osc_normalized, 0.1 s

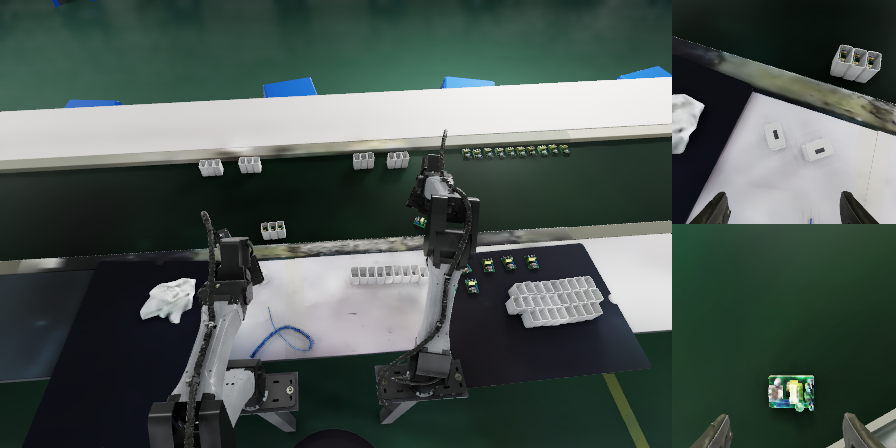R 512 -319 52, 33 -17 -93, -55 -84 -4, 67. L 269 232 178, 62 22 -75, 33 -94 -1, 66. Camera -157 8 984, 56 -3 -83, -7 -100 -1

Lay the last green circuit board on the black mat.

[0.001, -0.001, 0.003, 0.000, 0.000, 0.000, -0.47, 0.000, 0.000, 0.000, 0.000, 0.000, 0.000, -0.44]
